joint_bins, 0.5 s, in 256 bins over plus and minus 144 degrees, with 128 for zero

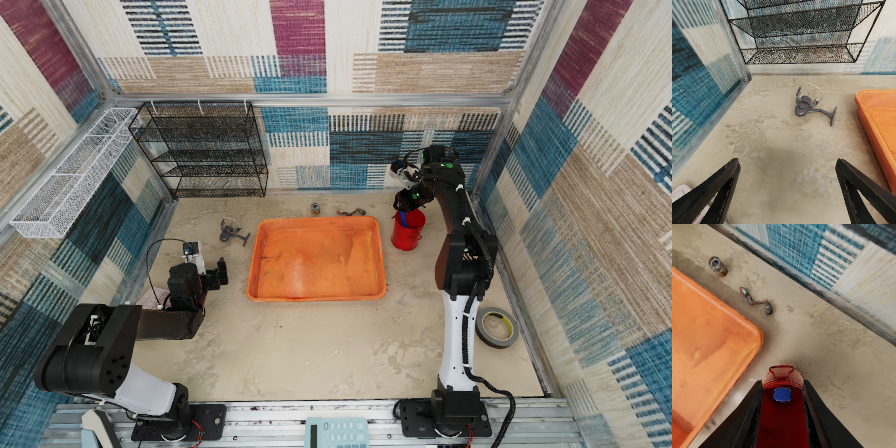R joints -1 135 133 -61 -19 -32, 561 -266 140, 41 33 -85, 58 -81 -3, 42. L joints -3 88 21 46 -12 2, 385 325 88, 91 18 -38, 15 -98 -11, 99. Camera -109 -63 869, 63 0 -78, -1 -100 -1

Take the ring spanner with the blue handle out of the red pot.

128 128 128 128 128 128 65 128 128 128 128 128 128 255
